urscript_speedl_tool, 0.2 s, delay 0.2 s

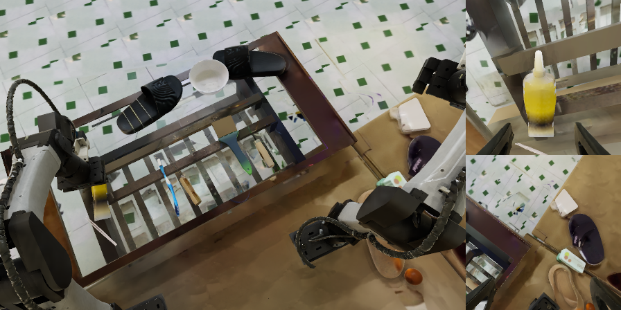R 415 543 340, 18 89 43, 91 1 -41, 93. L -366 801 226, 0 100 0, 97 1 23, 60. Camera 860, 0 94 35, 100 0 0

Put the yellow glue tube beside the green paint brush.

speedl(in_tool([0.000, 0.000, 0.000, 0.00, 0.00, 0.00]), a=5) # right
rq_move(0) # right
speedl(in_tool([-0.002, 0.001, 0.036, 0.00, 0.00, 0.00]), a=5) # left
rq_move(88) # left
